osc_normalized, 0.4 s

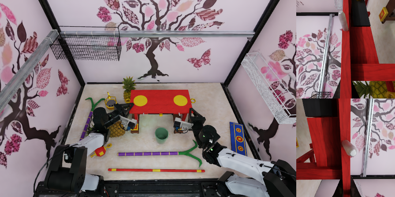R 331 -169 228, 99 12 1, -1 0 100, 8. L 368 145 228, 64 -77 1, 1 0 -100, 8. Camera -118 65 880, 63 -1 -77, -1 -100 0

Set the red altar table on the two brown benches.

[-0.033, 0.053, -0.003, 0.000, 0.000, 0.000, 1.00, -0.028, 0.048, -0.006, 0.000, 0.000, 0.000, 1.00]
